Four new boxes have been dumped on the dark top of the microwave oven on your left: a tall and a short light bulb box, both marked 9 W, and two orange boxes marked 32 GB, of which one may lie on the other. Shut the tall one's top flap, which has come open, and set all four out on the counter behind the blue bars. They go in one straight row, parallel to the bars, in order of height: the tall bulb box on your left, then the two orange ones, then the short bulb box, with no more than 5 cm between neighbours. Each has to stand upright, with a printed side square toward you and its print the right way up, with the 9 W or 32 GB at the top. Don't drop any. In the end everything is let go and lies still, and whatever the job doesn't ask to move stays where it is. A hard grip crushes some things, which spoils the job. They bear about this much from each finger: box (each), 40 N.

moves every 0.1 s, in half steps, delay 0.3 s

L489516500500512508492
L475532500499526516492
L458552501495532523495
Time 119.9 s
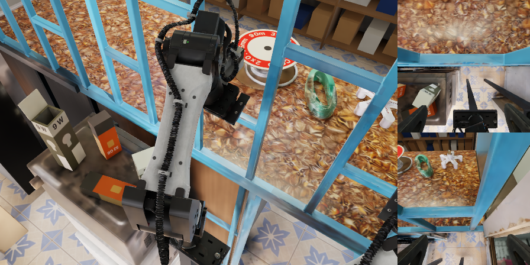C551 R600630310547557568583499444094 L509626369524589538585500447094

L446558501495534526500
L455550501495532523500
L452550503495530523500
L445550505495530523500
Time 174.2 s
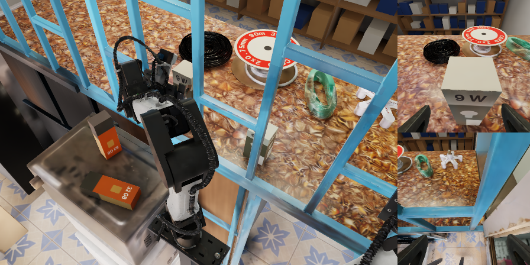C551 R600630310547557568583499444094 L480654419548534581586498449087

L500502466496500496500
L505504472494502494500
L510504476496504496500
L511504477496504496500
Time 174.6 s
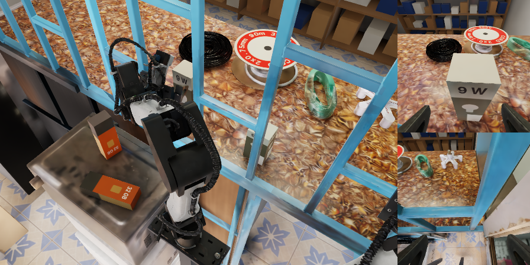C551 R600630310547557568583499444094 L478654417547534582587498451087

L511502477497504494500
L510502479497504494500
L508502483
L507502490
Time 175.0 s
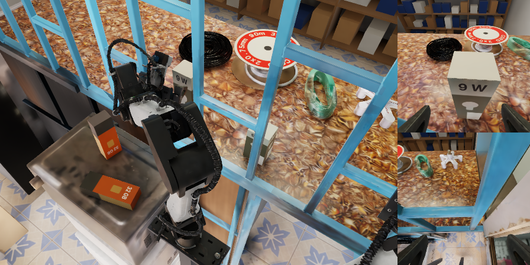C551 R600630310547557568583499444094 L478654416547534582587497451087

L506502494
L503502497
hold
hold
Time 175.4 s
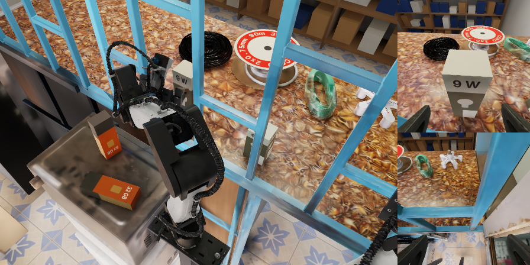C551 R600630310547557568583499444094 L479654414549534581586495450087

hold
L494504489494496494500
L487510476487494487500
L480512466483488480495
L475514462480486478495
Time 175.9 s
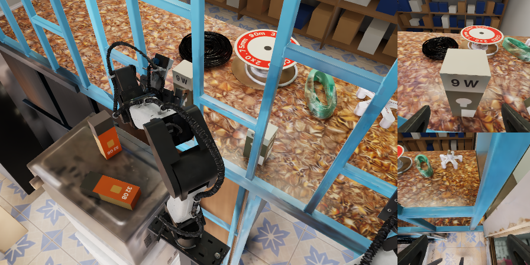C551 R600630310547557568583499444094 L479654414549534580586494450087

L480514466478486476491
L481514473480484475491
L483514478480484475491
L481512479480484475491
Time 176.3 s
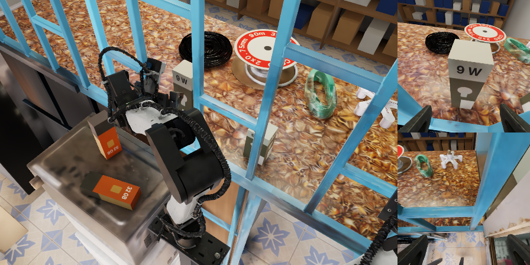C551 R600630310547557568583499444094 L475655409546536581589486456082

L469512478476478471492
L460514478471472466500
L453512479470470462500
L452508484467468462500
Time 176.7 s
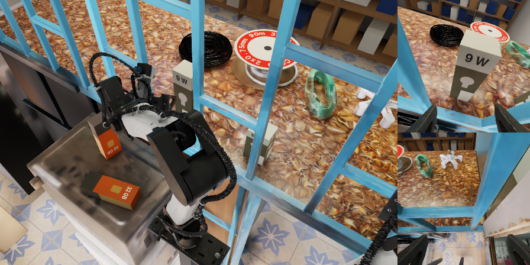C551 R600630310547557568583499444094 L472657405543539582590474465069

L448506488467466462500
L446510492466466461500
L445520491463464461500
L443522489461464459500
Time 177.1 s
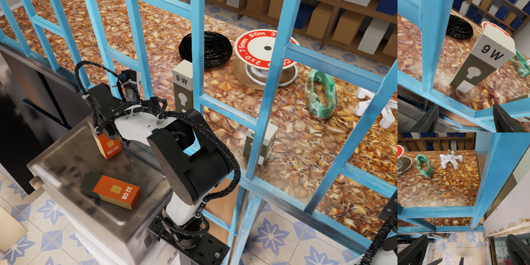C551 R600630310547557568583499444094 L466658401537543582588457482066

L443520489461462459500
L443520489461462459500
L443522489461462459500
L443522489461464459500
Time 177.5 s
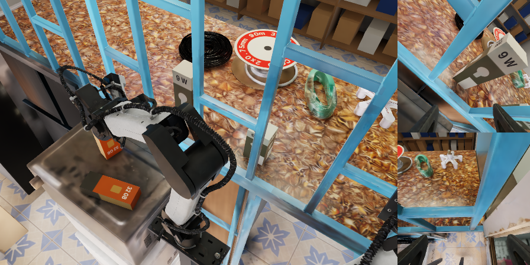C551 R600630310547557568583499444094 L459659398533548581580440503066

L445522488461464459500
L446522487461462459500
L449524484461462459500
L447524482461462459500
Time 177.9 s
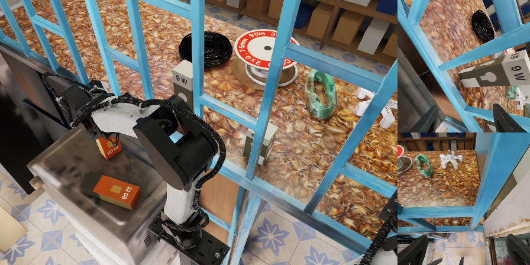C551 R600630310547557568583499444094 L452660397529555579566429525066

L446524484461462459500
L447524482461462459500
L450526482460464458500
L450526482460464458500
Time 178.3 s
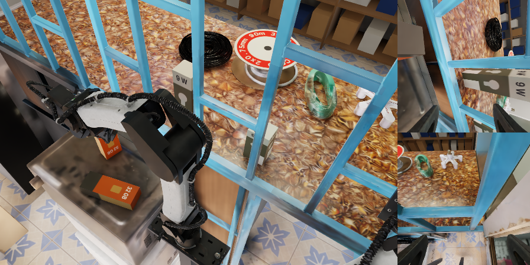C551 R600630310547557568583499444094 L445661395526561575547424545066

L452528481458462457500
L454528478458462457500
L456530477458462457500
L454530475460462455500
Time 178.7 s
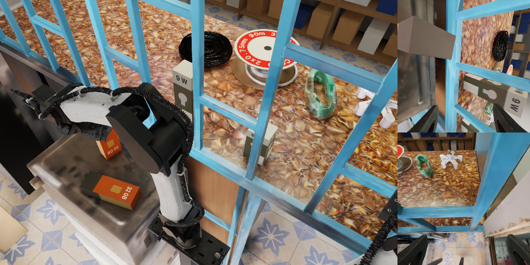C551 R600630310547557568583499444094 L437662394525567570526426562066

L456532477460462455500
L457534475460462455500
L460534475458462457500
L463536475458462454500
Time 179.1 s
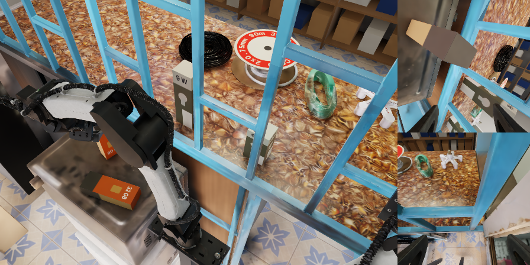C551 R600630310547557568583499444094 L429663392526572565501433574066

L462536476458462454500
L463538478458462454500
L466542478460464455500
L467544479460464458500
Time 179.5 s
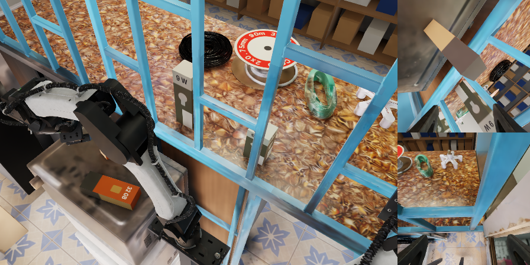C551 R600630310547557568583499444094 L422665391528575560478445580066

L472550483461466457500
L474554486461466457500
L484558493460468455500
L494558494460470455500
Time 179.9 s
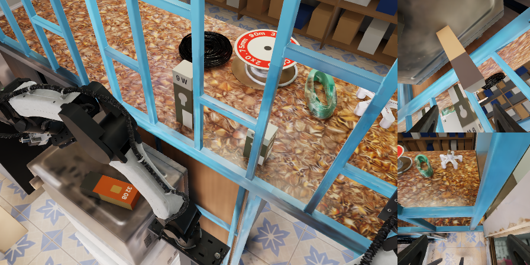C551 R600630310547557568583499444094 L415667391531577555459458581066

L501550493463474461500
L510546493468480466500
L513540496471486472500
L511540497474488475500
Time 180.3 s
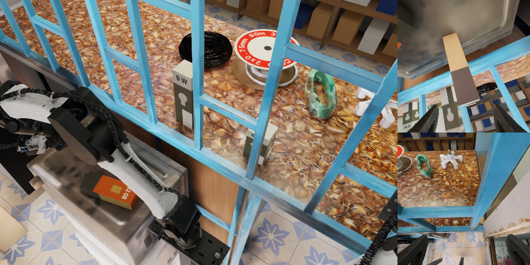C551 R600630310547557568583499444094 L408673392535578551441477577066

L508542497476490476500
L513544498476492476500
L513544501477492478500
L516538498477496480500
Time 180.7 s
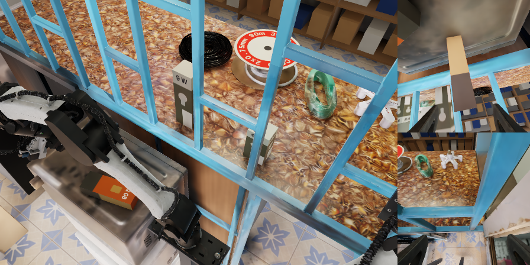C551 R600630310547557568583499444094 L407675392538578549433486573066

L518532498480498483500
L518528496481500485500
L520528494483500486500
L520528494483500486500
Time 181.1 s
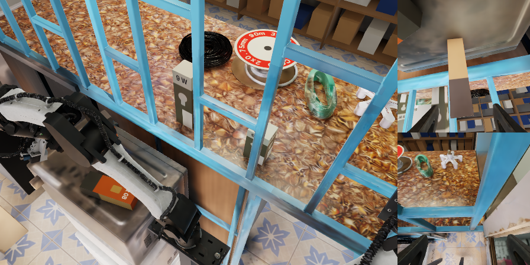C551 R600630310547557568583499444094 L406678393539578548430491571066

L520530494483500486500
L517526494484500487500
L511516494489500492500
L506504494494500497500
